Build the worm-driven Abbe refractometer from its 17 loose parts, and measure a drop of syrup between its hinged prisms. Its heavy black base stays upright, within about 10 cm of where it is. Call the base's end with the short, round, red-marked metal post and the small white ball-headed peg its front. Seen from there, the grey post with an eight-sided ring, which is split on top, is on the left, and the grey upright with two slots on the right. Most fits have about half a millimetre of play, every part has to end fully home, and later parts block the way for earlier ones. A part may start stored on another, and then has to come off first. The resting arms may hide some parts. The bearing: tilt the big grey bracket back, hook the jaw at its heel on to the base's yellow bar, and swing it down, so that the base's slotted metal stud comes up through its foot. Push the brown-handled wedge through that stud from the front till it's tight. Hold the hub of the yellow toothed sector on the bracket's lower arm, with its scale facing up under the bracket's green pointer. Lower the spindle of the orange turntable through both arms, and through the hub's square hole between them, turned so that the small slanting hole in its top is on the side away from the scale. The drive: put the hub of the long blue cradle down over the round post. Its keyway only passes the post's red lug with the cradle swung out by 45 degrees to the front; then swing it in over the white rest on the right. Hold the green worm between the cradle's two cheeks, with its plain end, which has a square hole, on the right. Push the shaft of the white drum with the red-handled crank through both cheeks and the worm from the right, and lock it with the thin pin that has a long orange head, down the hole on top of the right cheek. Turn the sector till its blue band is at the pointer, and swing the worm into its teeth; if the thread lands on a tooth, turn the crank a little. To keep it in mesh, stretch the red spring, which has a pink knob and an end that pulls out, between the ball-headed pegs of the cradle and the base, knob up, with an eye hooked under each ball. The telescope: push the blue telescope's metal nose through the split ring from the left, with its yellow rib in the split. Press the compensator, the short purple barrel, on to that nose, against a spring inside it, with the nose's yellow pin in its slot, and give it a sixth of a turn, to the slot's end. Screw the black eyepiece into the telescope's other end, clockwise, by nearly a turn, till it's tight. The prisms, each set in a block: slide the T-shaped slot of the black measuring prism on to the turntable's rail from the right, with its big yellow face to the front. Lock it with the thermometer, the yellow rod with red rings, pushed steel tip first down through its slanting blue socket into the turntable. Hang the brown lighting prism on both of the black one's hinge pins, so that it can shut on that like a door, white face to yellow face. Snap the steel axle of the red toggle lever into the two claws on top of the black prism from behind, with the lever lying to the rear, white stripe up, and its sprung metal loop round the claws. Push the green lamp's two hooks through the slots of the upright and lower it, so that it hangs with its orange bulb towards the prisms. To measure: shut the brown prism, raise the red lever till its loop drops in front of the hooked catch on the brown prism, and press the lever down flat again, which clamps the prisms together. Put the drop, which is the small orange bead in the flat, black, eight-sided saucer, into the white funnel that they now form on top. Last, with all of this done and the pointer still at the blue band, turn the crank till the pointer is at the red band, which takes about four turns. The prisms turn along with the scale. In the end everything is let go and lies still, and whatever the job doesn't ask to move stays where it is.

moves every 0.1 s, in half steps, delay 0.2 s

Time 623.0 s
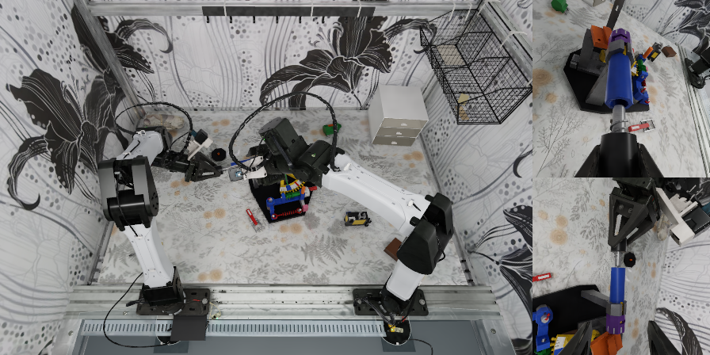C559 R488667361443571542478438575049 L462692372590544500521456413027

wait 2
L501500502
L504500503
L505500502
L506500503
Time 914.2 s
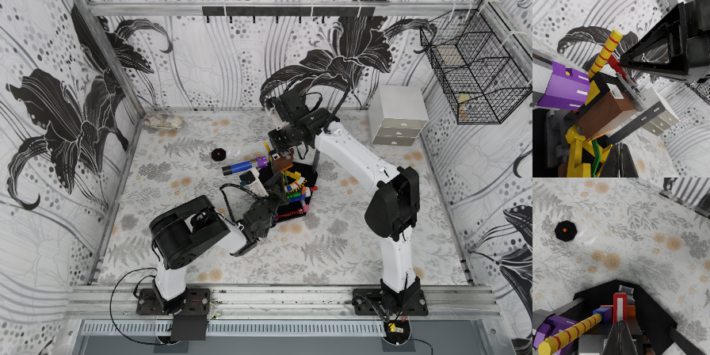C559 R507679392471582549587501549003 L509690368533502594566428478000

R497486504 L504494500
R497496506 L504494500
R496496505 L504494500
R496496505 L504494500
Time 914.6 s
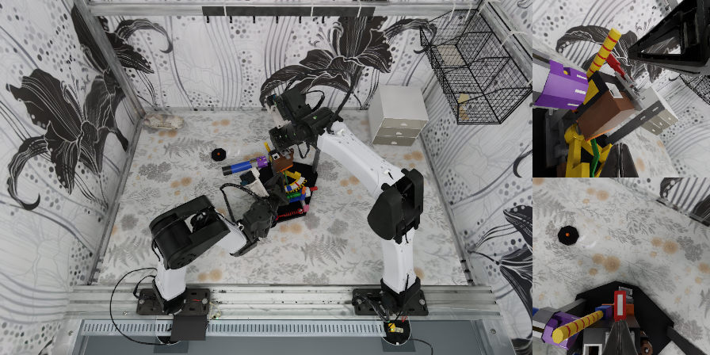C559 R508676392471581551587500549003 L510690368534502594566428478000

R496496505 L504494500
R496496505 L504494500
R497496506 L503494501
R497496506 L503494501
R496496505 L503494501
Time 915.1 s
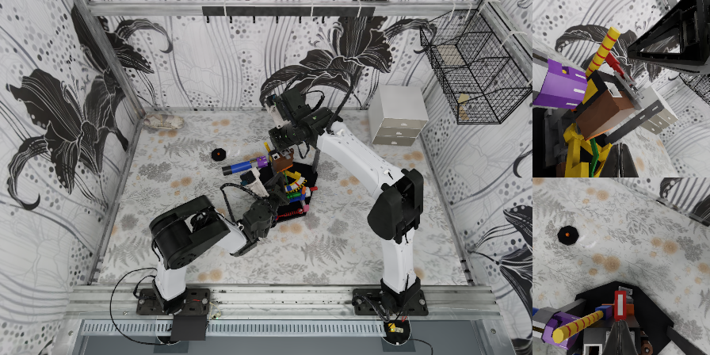C559 R507676392471581552587500549003 L510690368534502594566428478000

R497498504 L502494499
R497498504 L502494499
R511474496 L502494499
R526450488501502502500 L502496499
R557450517501506502500 L503496501
R585454547501510502500
R602486579501512502507 L507488483499502507500
R608522589496512500507 L512478464498504513500
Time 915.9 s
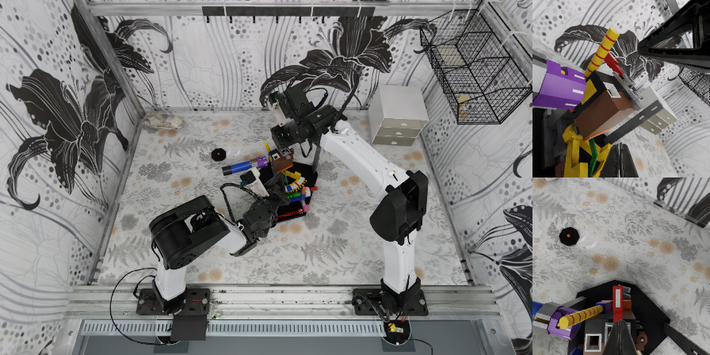C559 R512670394471579554588500547003 L510690368534502594565428477000

R594556585493508499523 L543472490494510535500
R581574586493504499519 L564482526489514559500
R576588586494502501528 L579498562483518578500
R578592585495502503519 L578516572475524589500
